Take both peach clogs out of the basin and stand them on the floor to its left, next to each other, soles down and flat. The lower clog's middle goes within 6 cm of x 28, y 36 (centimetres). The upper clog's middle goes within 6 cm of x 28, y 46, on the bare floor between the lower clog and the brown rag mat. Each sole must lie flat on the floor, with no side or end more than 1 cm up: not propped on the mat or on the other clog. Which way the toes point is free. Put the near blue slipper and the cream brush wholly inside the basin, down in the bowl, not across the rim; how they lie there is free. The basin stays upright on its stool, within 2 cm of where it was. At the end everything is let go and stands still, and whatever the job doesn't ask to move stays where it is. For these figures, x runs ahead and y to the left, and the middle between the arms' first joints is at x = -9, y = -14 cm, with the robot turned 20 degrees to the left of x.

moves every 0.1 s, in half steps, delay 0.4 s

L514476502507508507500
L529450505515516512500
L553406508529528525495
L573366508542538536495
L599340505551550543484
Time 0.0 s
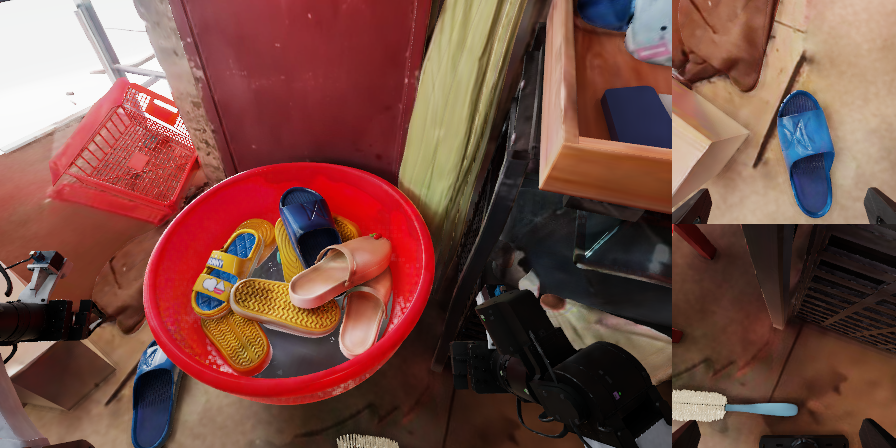C546 R554641312501588548600499500094 L370640332498587550600500502095

L611332504555556544486
L626348508553564542479
L632366512551568543485
L649402516543576542480
L657424521539580542487
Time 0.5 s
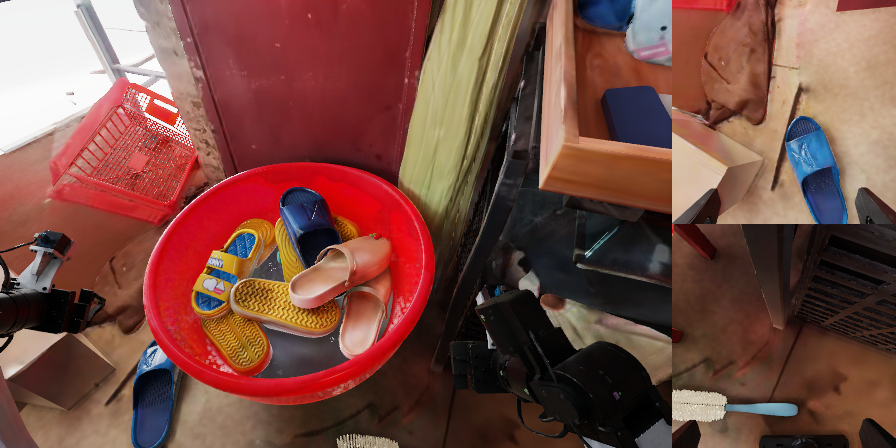C546 R554641312501588548600499500094 L380622335494575566597520486080

L665452522535582544492
L664470524531580545500
L660492527531576545500
L656502529531572545500
L655516533531566545500
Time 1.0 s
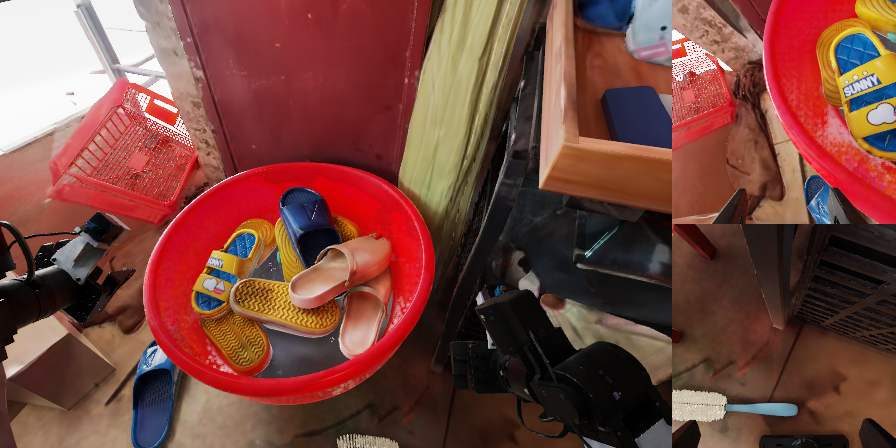C546 R554641312501588548600499500094 L410603338516555582572551452050

L655514533535564542500
L655522535539560540500
L657526535540556538500
L652526531540552534500
L648522530542550530500
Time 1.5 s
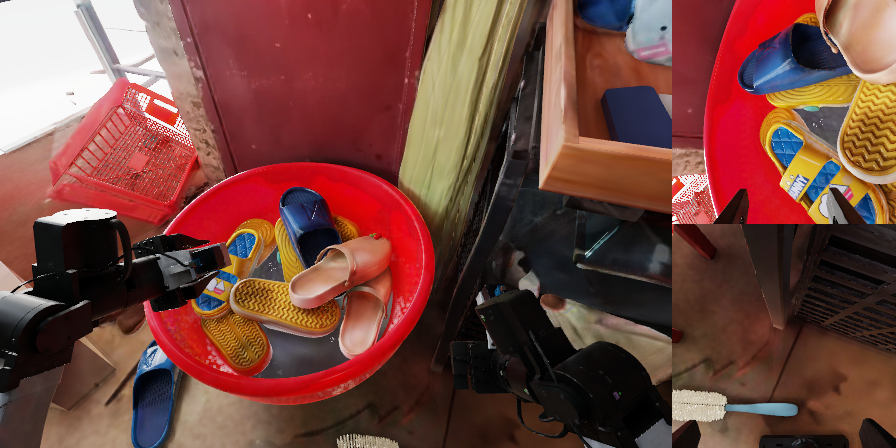C546 R554641312501588548600499500094 L449606340548553570516573433049

L613522540534532520500
L586522549525518511500
L551512547519506504500
L534502536514502498500
L520492520510502497500
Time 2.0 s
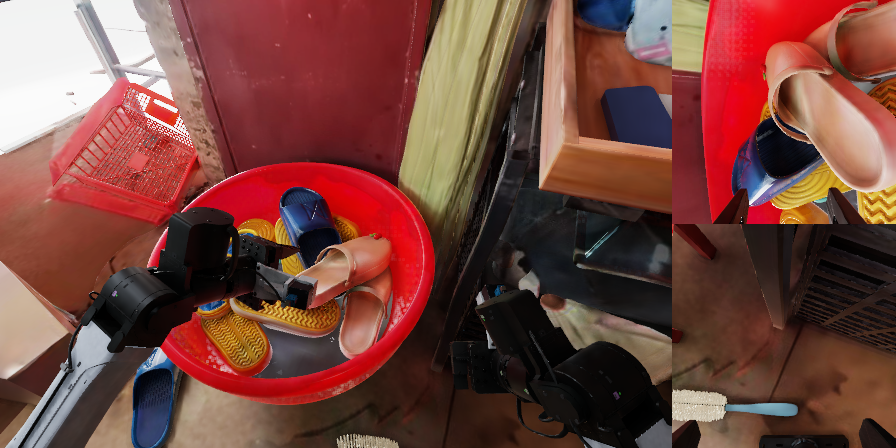C546 R554641312501588548600499500094 L480616344561554558475582448049

L513488511508502495500
L511490507506502497500
L511492505
L510494503
L508494503
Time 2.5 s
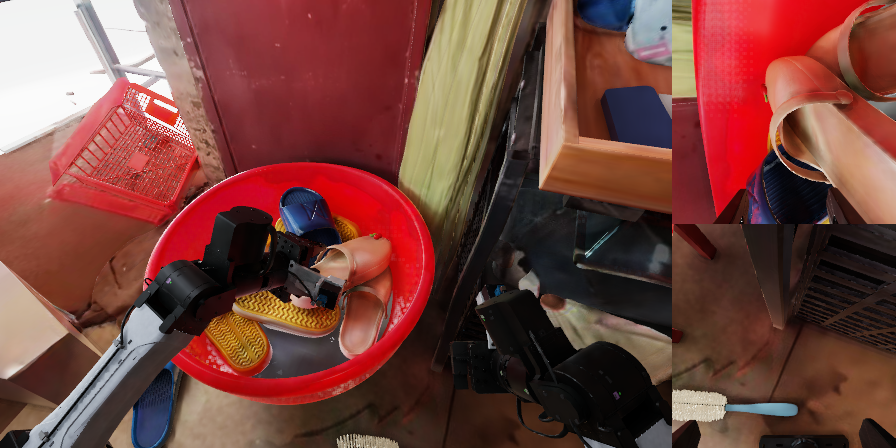C546 R554641312501588548600499500094 L486619350561553559472584454049

L508494503
L508494503
L508494503
L508494503
L508494503
L506496503
L504496502
L502494500
L502494500
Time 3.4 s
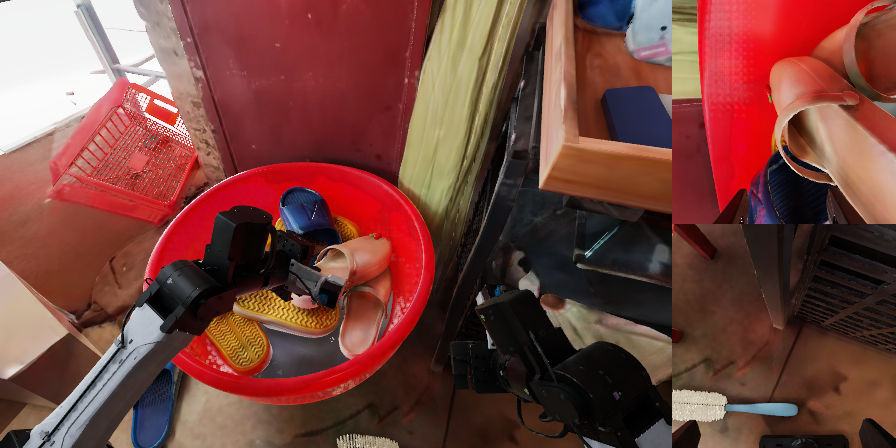C546 R554641312501588548600499500094 L486619350561552560472585455049

L502494500
L500494500
L500494500
L500494500
L500494500
L500494500
L500494500
L515498510
L528504521
L542514532
L546522537
L542522538
L536516536
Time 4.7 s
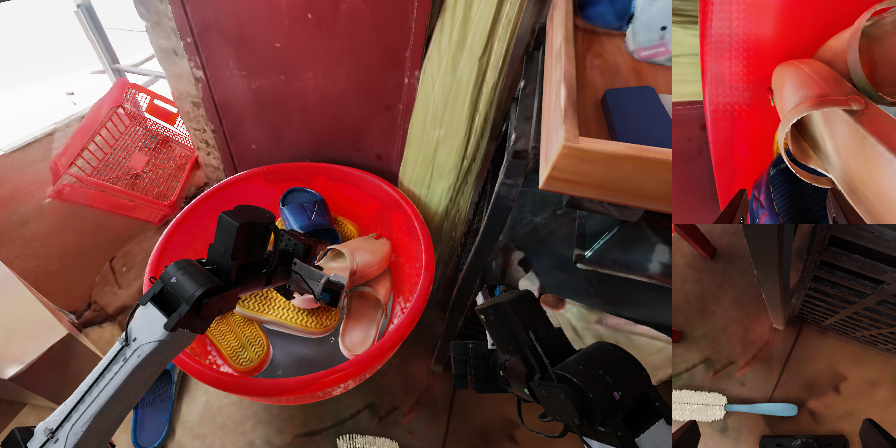C546 R554641312501588548600499500094 L489618352562551560472585456049

L532512533501498494500
L530510533503498494500
L525506525501498494500
L520502518
L511496509
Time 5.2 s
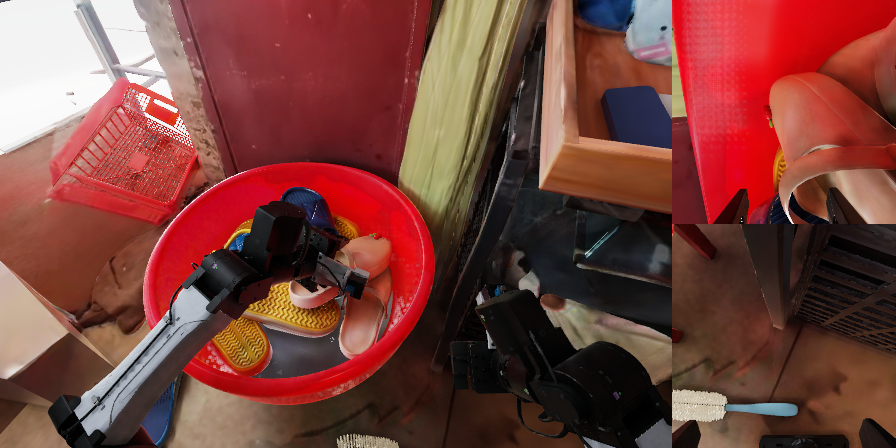C546 R554641312501588548600499500094 L497625358561553559470584455049

L504492504
L502492502502498496460
L500492502500498496460
L500494500500498496471
L500494500500498496486
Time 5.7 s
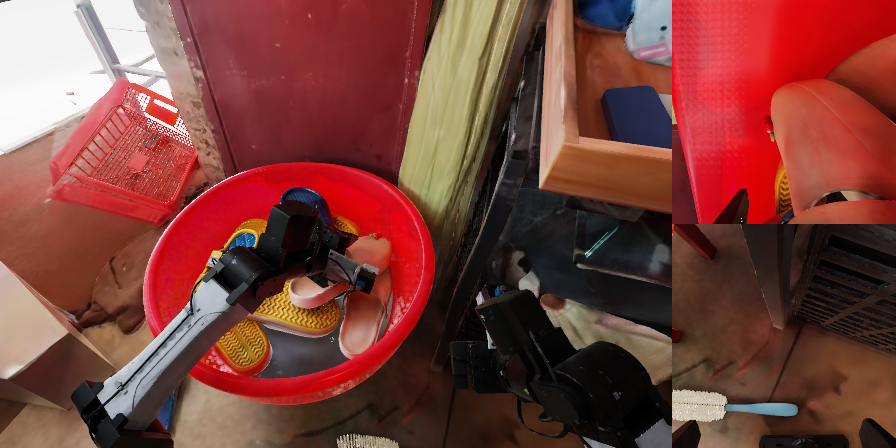C546 R554641312501588548600499500094 L501627362562552559471585456049

L500494500500498496488
L500494500500498496488
L500494500500498496488
L502470496502498496490
L501448492503498494490
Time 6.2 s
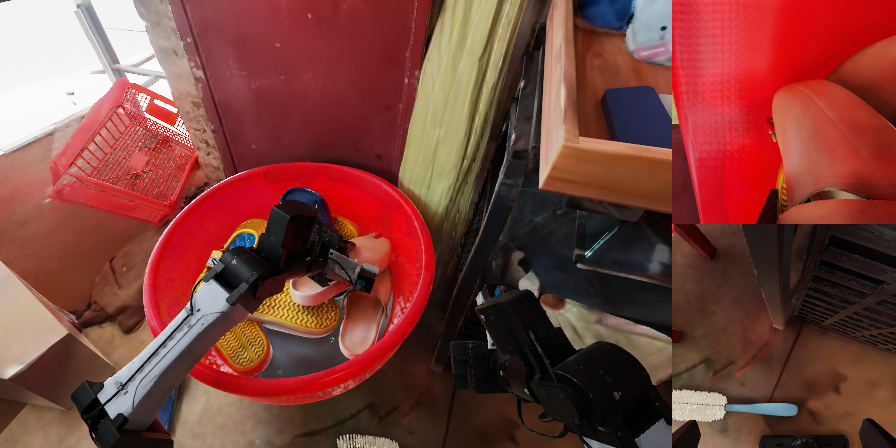C546 R554641312501588548600499500094 L501627362562551560471585456012

L498408482509498489490
L493384471512500485490
L479370456520500480490
L466368449523498475490
L441370442524496477490
L419346437529494473490
L383344441527488475490
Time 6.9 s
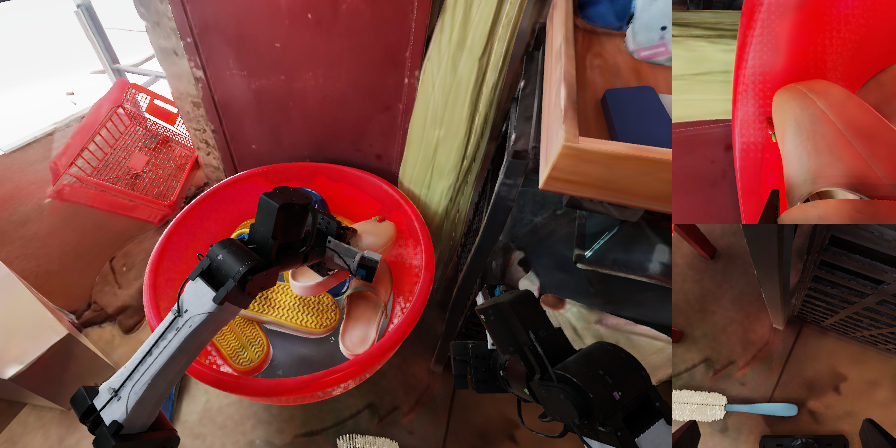C546 R554641312501588548600499500094 L501609360566541563479591464012

L360354449524484479490
L332396476515472486490
L324442493504466496490
L338488506492464503490
L357514514489466505490
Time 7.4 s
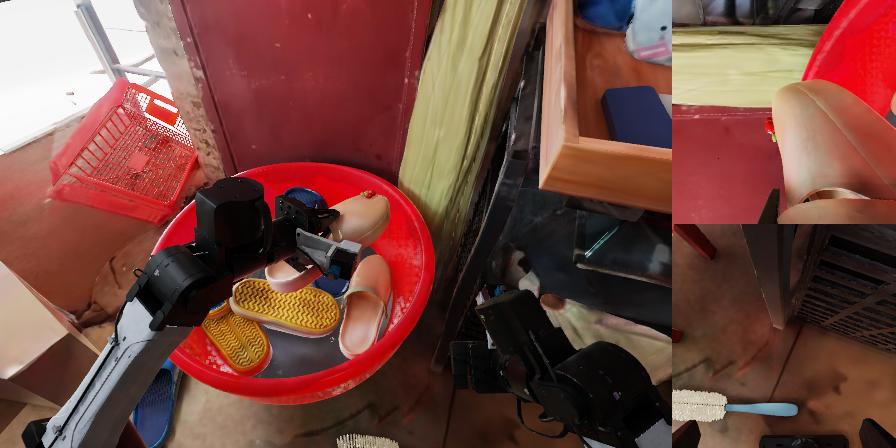C546 R554641312501588548600499500094 L491591351568526569489596474012

L390520510489474505490
L416518503491482505490
L453504491494492503490
L476496483
L492488479
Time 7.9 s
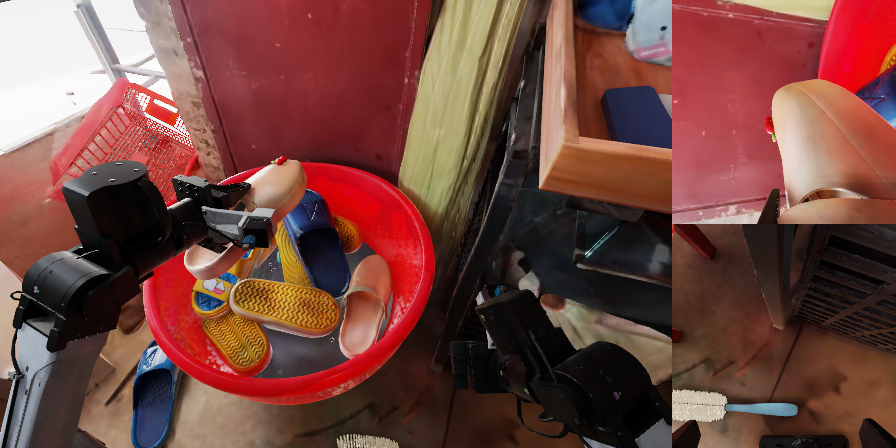C546 R554641312501588548600499500094 L458581355548523585498597475012

L494488483
L494486485
L494484485506504497490
L494484485506504497490
L494484485506502499490
